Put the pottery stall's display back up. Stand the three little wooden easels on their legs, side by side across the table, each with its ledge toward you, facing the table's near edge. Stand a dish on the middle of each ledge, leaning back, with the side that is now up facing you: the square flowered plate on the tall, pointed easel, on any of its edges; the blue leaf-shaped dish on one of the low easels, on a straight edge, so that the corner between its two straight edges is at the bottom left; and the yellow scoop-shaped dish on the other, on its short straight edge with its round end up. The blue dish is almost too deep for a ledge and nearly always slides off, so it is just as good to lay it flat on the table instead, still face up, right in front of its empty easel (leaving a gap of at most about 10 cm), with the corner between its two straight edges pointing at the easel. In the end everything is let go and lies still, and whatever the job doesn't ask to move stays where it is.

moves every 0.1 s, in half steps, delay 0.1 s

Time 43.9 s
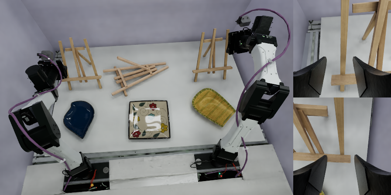C562 R604672411493567574598492516049 L381681392498522597600506501050

L560534447453528538500
L568552445442534544495
L572548445438540549495
L561542441438542551493
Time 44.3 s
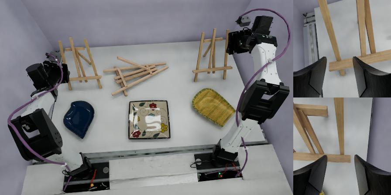C562 R604672411493567574598492516049 L389686386506542590596522484046

L552540430438544553500
L542544421434546551495
L539548413432548551500
L537548413430552547500
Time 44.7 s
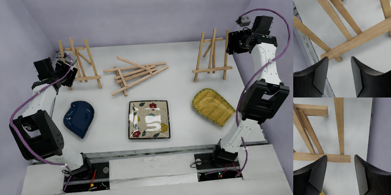C562 R604672411493567574598492516049 L395690380510566575583535457041

L535554412428554543500
L531564412425556538495
L529568410423558536495
L529566410421562534500
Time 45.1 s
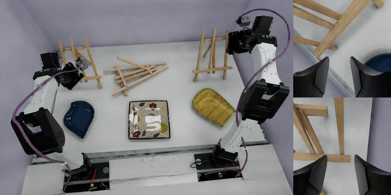C562 R604672411493567574598492516049 L399694374511585552562534430037

L527556414423564530500
L524548420424566528500
L520546421424568526500
L518544423424568522500
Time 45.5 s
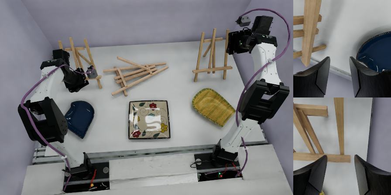C562 R604672411493567574598492516049 L402701369509597523535518408037

L516542423424570520500
L514536427427566516500
L512530429429564513500
L509520435437554509500
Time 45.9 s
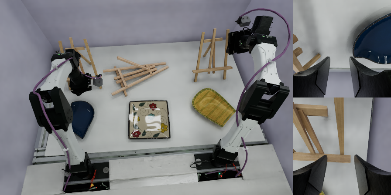C562 R604672411493567574598492516049 L404707367504600495507495400037

L507512436445546508500
L505502438458532505500
L504496444468522503500
L504492450474514502500
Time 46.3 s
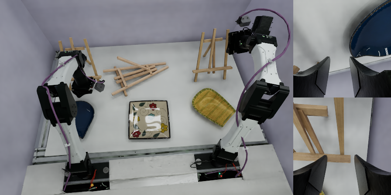C562 R604672411493567574598492516049 L404710364500598481492481402037

L505492456476510502500
L505494456478508502500
L505494458478508502500
L507496458478508502500
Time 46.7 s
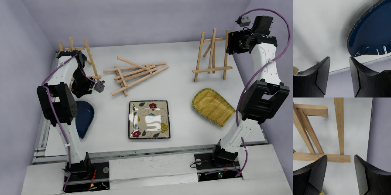C562 R604672411493567574598492516049 L404709364500598481491481402037

L507496458478508502500
L507496458478508502500
L507496458478508502500
L507496458478508502500
L507498460480506500500
L504498468484504501500
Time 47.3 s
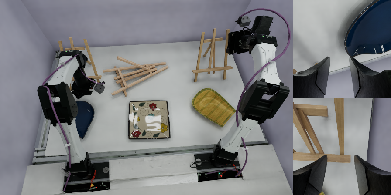C562 R604672411493567574598492516049 L405709362498597477489476403037

L502498474488502501500
L500498480490500499500
L499498482492500499500
L501498482492500499500
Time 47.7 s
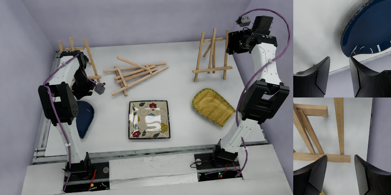C562 R604672411493567574598492516049 L405709361498597475488475404037

L501498484492500499500
L501498484492500499500
L501498484492500499500
L501498484494500500500
L501498484494500500500
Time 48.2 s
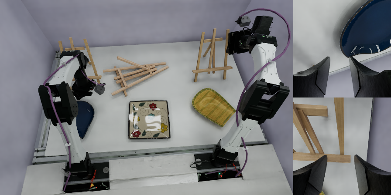C562 R604672411493567574598492516049 L405709360498597474488474404037

L501498486
L501498486
L501498486
L501498488
L501498488
L501498488
L501498488
L501498488
L501498488
L501498490
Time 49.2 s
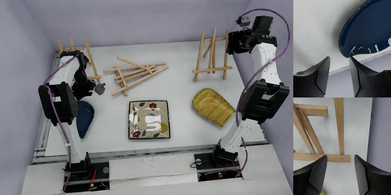C562 R604672411493567574598492516049 L405709360498596473488473404037

L501500490
L501502490
L499506490
L499516488
L499524486
L497534484
L497538488502500500500
L497538492
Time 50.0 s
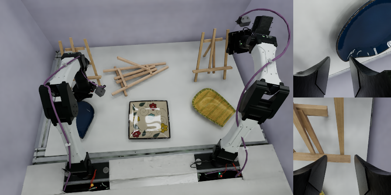C562 R604672411493567574598492516049 L405713357498595470488470405037

L496534494
L496526500508500501500
L496520500508500501500
L496512500508500501500
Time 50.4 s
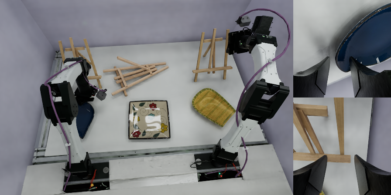C562 R604672411493567574598492516049 L405719356498595470487470406037

L498508500506500500500
L498500502506500500500
L498496502506500500500
L498496502506498500464
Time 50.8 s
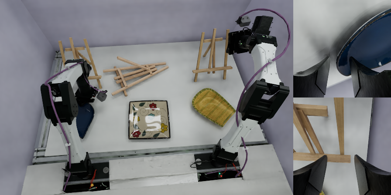C562 R604672411493567574598492516049 L405720356498595470487470406037

L498496502506500500464
L498498506508500501475
L499504514512498499483
L499504514512498499483
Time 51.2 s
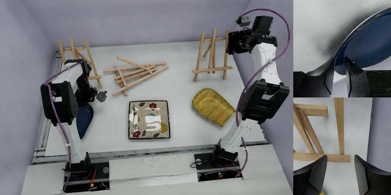C562 R604672411493567574598492516049 L405719354496594467487467407019

L499504514512498499483
L499498514512498499490
L499490514510498499490
L497480512510490499490
L493468511510482499490
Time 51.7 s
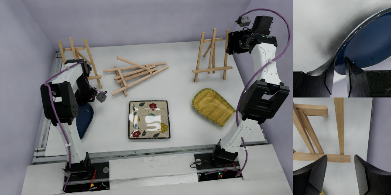C562 R604672411493567574598492516049 L405719354496594467487467407019

L485466509510466499490
L478466504510450499490
L472476496510432499486
L473484490510422499488
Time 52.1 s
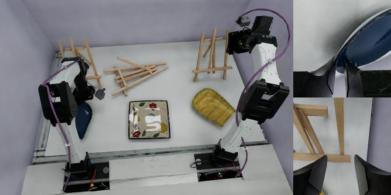C562 R604672411493567574598492516049 L402716354499595469501469405013

L479490480506416496488
L488494475506412494488
L494494475507410492490
L496496476509408493490
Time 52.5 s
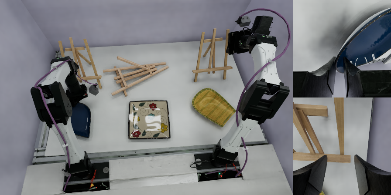C562 R604672411493567574598492516049 L395715349507595470534469411013

L500496472510410495490
L500494470510410495490
L500490474512414497490
L497488482514416499490
